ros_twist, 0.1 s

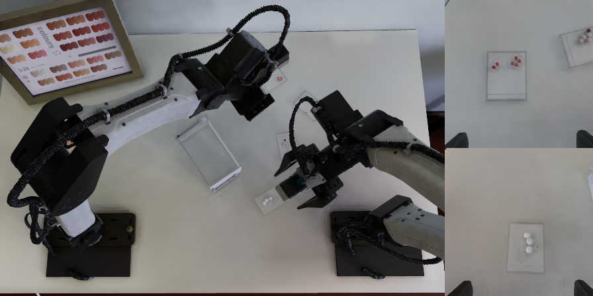R 79 -122 58, -39 59 -71, 84 54 -1, 77. L 299 -55 70, 29 -46 -84, -84 -54 0, 82. Camera 2 0 851, 20 2 -98, -1 -100 -3

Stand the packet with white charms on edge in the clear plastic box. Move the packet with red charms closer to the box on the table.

right_twist: {linear: {x: -0.008, y: 0.001, z: 0.002}, angular: {x: 0.03, y: 0.04, z: 0.03}}
right_gripper: {position: 0.076}
left_twist: {linear: {x: 0.065, y: -0.065, z: -0.007}, angular: {x: -0.03, y: -0.03, z: -0.04}}
left_gripper: {position: 0.081}
